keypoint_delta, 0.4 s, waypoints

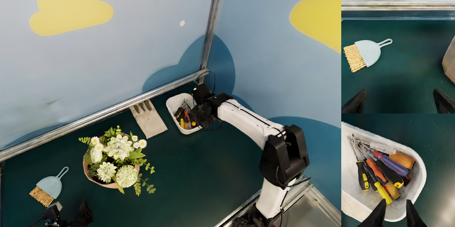R 140 652 427, -7 93 36, 69 30 -65, 31. L -366 688 51, -40 43 81, 89 -3 45, 92. Camera 762, 1 82 58, 100 -1 0

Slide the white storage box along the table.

R508503522518524447488504430
